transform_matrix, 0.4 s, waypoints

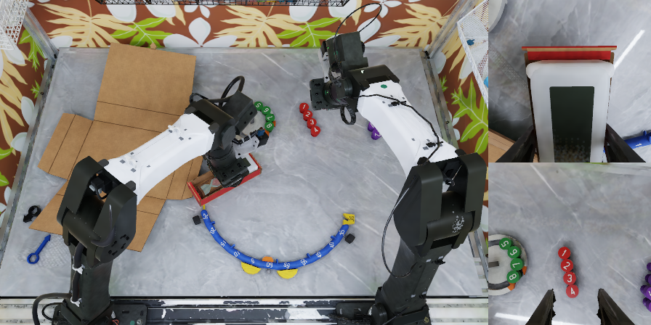R 498 -199 135, 50 8 -86, 13 -99 -1, 44. L 322 30 69, -1 -12 -99, -85 -53 7, 58. Camera -4 -2 854, 41 -1 -91, -1 -100 0
right matrix: 0.853 0.132 0.504 0.498 0.108 -0.991 0.075 -0.199 0.510 -0.010 -0.860 0.135; gripper: 0.044
left matrix: 0.533 -0.846 -0.009 0.322 -0.841 -0.529 -0.115 0.030 0.093 0.069 -0.993 0.069; gripper: 0.058

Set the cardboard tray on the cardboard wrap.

right matrix: 0.860 0.082 0.503 0.479 0.068 -0.997 0.048 -0.140 0.505 -0.007 -0.863 0.098; gripper: 0.040
left matrix: 0.732 -0.672 0.110 0.352 -0.667 -0.740 -0.086 0.084 0.139 -0.010 -0.990 0.084; gripper: 0.017
